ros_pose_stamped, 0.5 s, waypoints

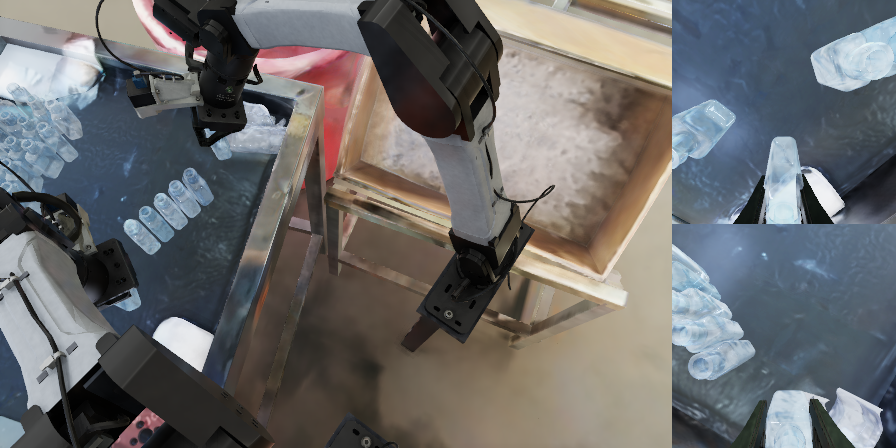R 442 -106 86, 26 36 -90, 78 -63 -3, 32. L 378 145 85, 11 -10 -99, -45 -89 4, 21. Camera 44 108 732, 22 -30 -93, -81 -59 0
right_pose: {position: {x: 0.4418, y: -0.1058, z: 0.0864}, orientation: {x: -0.881, y: -0.415, z: -0.199, w: 0.113}}
right_gripper: {position: 0.0316}
left_pose: {position: {x: 0.3783, y: 0.1449, z: 0.0851}, orientation: {x: 0.970, y: -0.230, z: 0.067, w: 0.035}}
left_gripper: {position: 0.0209}

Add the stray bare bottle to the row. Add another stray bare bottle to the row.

right_pose: {position: {x: 0.4192, y: -0.0897, z: 0.0979}, orientation: {x: -0.757, y: -0.602, z: -0.199, w: 0.160}}
right_gripper: {position: 0.0000}
left_pose: {position: {x: 0.4277, y: 0.1147, z: 0.0920}, orientation: {x: 0.994, y: -0.073, z: 0.086, w: 0.012}}
left_gripper: {position: 0.0000}
